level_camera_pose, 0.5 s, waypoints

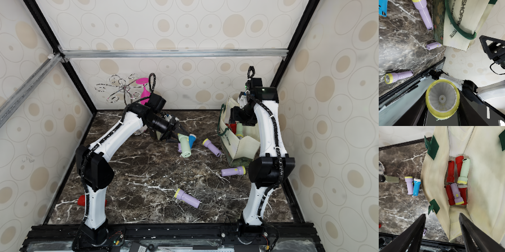R 226 610 533, -15 93 32, 98 17 -3, 62. L -19 621 452, 84 50 -20, 54 -80 25, 45. Camera 878, 1 77 64, 100 -1 0
R556652383485593532598517497062 L495655363584550480554420525045

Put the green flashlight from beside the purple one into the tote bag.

R536647372446581524583555501062 L502652374593530477533406511029
